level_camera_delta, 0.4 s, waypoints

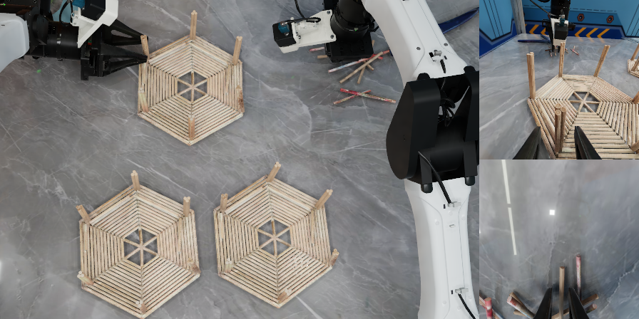R 209 857 518, -1 100 7, -10 -7 99, 18. L -115 831 499, 98 19 2, 3 -5 -100, 34. Camera 875, 5 94 35, 100 -5 0

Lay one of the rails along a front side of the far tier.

R500500500500500500495 L501493500502500500495
